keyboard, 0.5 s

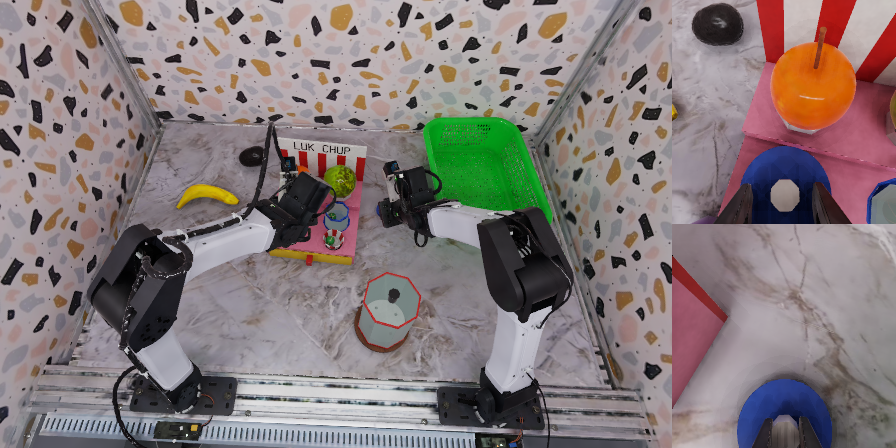R 152 815 556, -21 77 61, 95 0 33, 15. L -87 730 505, -11 67 73, 99 1 13, 35. Camera 843, 2 85 53, 100 -2 0

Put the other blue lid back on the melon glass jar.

R> a38 r52 s37 i1 j1 x7 L> a17 r47 w2 k1 e4 j1
